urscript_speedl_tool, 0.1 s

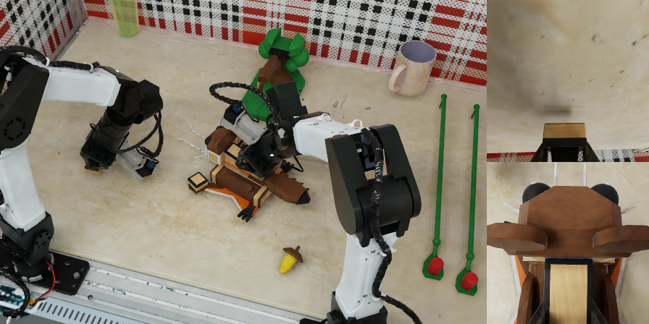R 7 872 731, -52 77 36, 57 0 82, 31. L -316 910 757, -46 88 12, -27 -1 -96, 30. Camera 952, 0 77 64, 100 0 0

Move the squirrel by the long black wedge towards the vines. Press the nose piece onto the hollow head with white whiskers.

speedl(in_tool([0.000, 0.000, 0.000, 0.00, 0.00, 0.00]), a=5) # right
rq_move(255) # right
speedl(in_tool([0.138, -0.117, -0.141, -0.05, 1.34, 0.28]), a=5) # left
rq_move(255) # left
